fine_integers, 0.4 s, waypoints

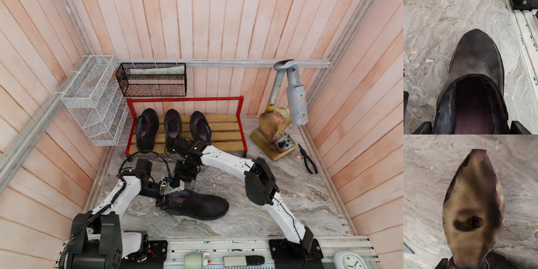R 275 169 62, -12 44 -89, -21 -89 -41, 33. L 175 154 118, -1 -84 -54, -100 0 3, 67. Camera -120 78 871, 64 -2 -77, -1 -100 1
27494,16918,6158,-26790,2513,2281,3296,17528,15399,11801,16213,-15942,8611,6691

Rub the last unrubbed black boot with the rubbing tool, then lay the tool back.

25283,8918,7923,-29438,28,367,0,17779,15549,10947,16337,-16171,8592,2625
